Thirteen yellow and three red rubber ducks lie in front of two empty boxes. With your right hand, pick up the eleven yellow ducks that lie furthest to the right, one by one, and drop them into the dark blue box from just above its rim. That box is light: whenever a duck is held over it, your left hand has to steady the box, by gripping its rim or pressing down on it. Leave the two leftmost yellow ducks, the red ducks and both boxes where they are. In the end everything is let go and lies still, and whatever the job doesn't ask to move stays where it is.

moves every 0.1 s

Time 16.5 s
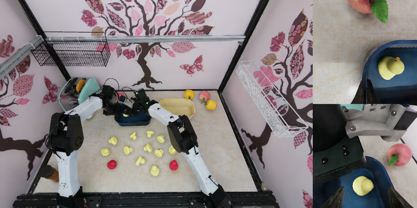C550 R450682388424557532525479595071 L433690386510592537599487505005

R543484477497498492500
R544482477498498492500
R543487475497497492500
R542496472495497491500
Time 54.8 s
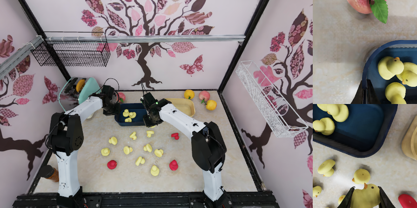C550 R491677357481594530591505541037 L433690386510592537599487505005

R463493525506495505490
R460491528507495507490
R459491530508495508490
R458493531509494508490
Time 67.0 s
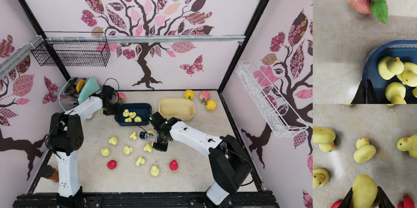C550 R502685326476597507520498598036 L433690386510592537599487505005

R485468536507510508490
R483474541507511509490
R481481543506511509490
R479485544507511509490
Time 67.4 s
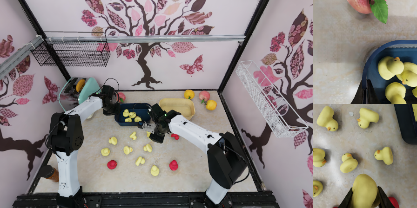C550 R497679336470595514529495595036 L433690386510592537599487505005

R477485547508510510490
R475484550509510511490
R475484552510511511490
R475485552511511511490
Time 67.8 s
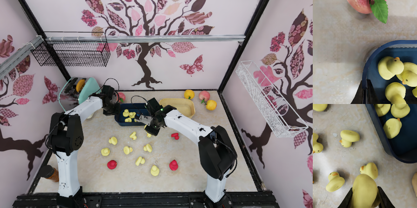C550 R490678348466592521538493592036 L433690386510592537599487505005

R475485552511511511490
R475486554511511511490
R476486556512512511490
R477486557512512511490
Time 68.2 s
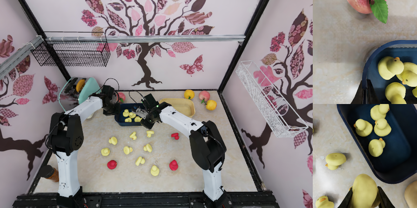C550 R483679358461588528545492589036 L433690386510592537599487505005

R478486556512512511490
R478485557513512511490
R478485557513513511490
R479486557513513511490
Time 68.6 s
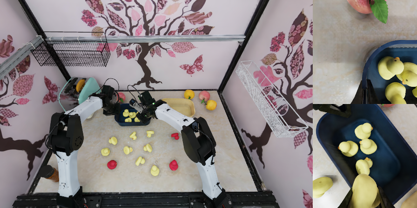C550 R476680371458583537554490584036 L433690386510592537599487505005

R479487558513513511490
R486486544511510508490
R488487542510510508490
R490486539510509508490
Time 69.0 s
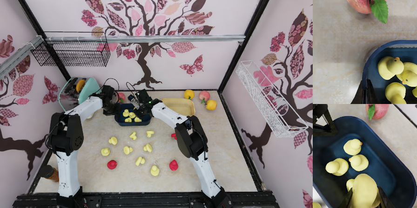C550 R470681382456578545562490578036 L433690386510592537599487505005

R488486541511509508490
R492487533509508507490
R495489530508507506490
R495488528508507506490
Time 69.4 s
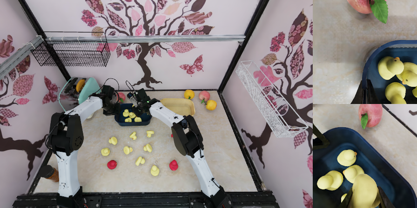C550 R467683388455575549566490575036 L433690386510592537599487505005

R495487529509506506490
R496488527509506505490
R497489525508506505490
R497488525508506505490
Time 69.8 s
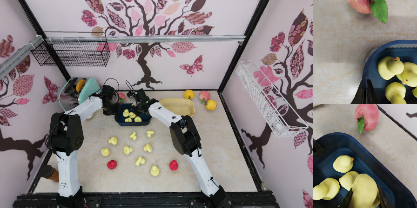C550 R465684391455573552568490573036 L433690386510592537599487505005

R496487525508506505490
R496487525509505505490
R498486522508505505490
R499486519508504504490
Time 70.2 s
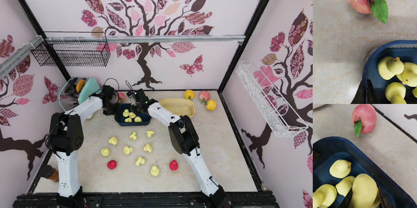C550 R464685393455572553569490571036 L433690386510592537599487505005

R500484517507504504490
R500484517507503503490
R500484516507503503490
R500485516507503503490
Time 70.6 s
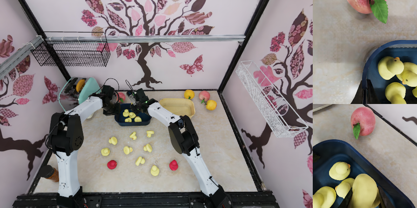C550 R464684394455571555570490571036 L433690386510592537599487505005

R501488514506503503490
R502492510504502502490
R501496506
R500498502
